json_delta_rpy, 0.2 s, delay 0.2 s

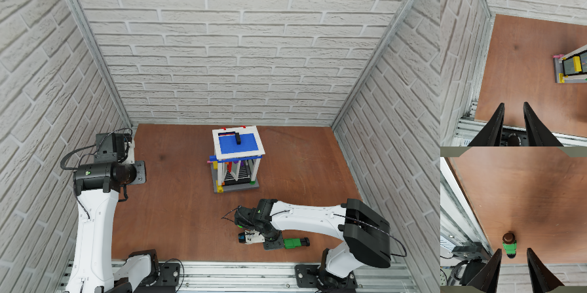R 112 -135 63, 5 -34 -94, 100 7 2, 39. L 247 340 291, 54 7 -84, 14 -99 1, 28. Camera -121 68 897, 62 0 -78, 1 -100 1

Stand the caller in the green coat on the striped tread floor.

{"right": {"rotation": {"roll": 0.1, "pitch": 0.0, "yaw": -0.2}, "grip": 0.45}}
